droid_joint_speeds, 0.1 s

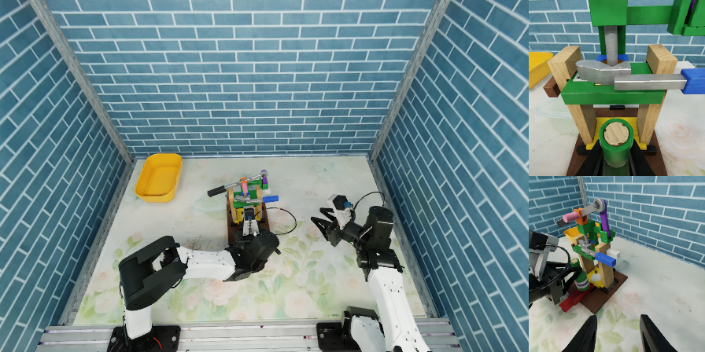R joints -9 51 32 -7 -52 -19, 285 -219 227, 68 68 -27, 70 -71 -2, 40. L joints -62 111 57 20 -66 -30, 336 1 129, 97 13 -23, 13 -99 -1, 23. Camera -126 -45 914, 64 -1 -77, -2 -100 0

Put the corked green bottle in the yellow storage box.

[0.00, 0.00, 0.00, 0.00, 0.00, 0.00, 0.55, -0.04, -0.07, 0.00, -0.14, -0.02, -0.06, 1.00]
